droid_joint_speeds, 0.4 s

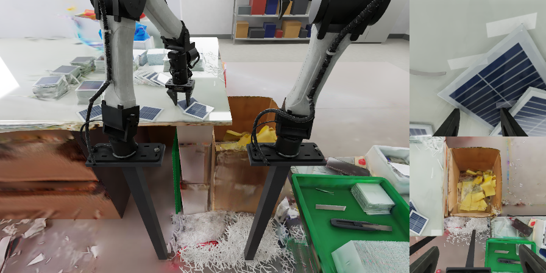R joints -12 77 100 -85 -6 -12, 272 -272 1104, 47 -1 -88, 1 -100 1, 92. L joints -25 109 66 -49 1 -15, 287 93 796, -3 0 -100, -18 -98 1, 46. Camera -413 4 1205, 77 0 -64, 0 -100 0

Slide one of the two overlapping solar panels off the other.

[0.00, 0.00, 0.00, 0.00, 0.00, 0.00, 0.01, 0.00, 0.02, -0.02, 0.03, 0.00, 0.00, 0.34]
